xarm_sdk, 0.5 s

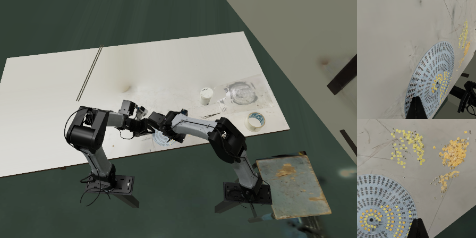R 252 15 44, 32 -18 -93, -40 -91 4, 2. L 275 146 14, 11 -71 -70, 5 -69 72, 0. Camera -182 4 1000, 48 1 -88, 6 -100 2
right.set_servo_cartesian([252.1, 15.5, 43.7, 177.3, -21.3, -22.7])
right.set_gripper_position(22)
left.set_servo_cartesian([275.0, 146.2, 13.6, 134.1, -2.4, 6.8])
left.set_gripper_position(0)

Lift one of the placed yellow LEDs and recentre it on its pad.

right.set_servo_cartesian([249.7, 25.1, 28.5, 179.5, -21.6, -23.7])
right.set_gripper_position(0)
left.set_servo_cartesian([275.1, 146.4, 13.7, 134.1, -2.5, 6.8])
left.set_gripper_position(2)
